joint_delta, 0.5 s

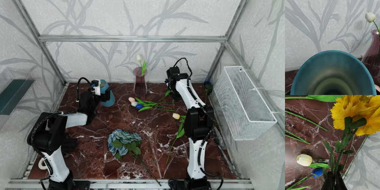R joints 9 122 115 -68 24 -26, 477 -302 152, 28 -37 -89, 46 -76 46, 3. L joints -12 109 54 50 0 1, 525 185 187, 97 -23 -8, -23 -97 -1, 80. Camera -115 -63 885, 64 0 -77, 0 -100 0

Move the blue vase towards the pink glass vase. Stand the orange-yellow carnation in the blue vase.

R500500500500500500497 L502517483516497497459
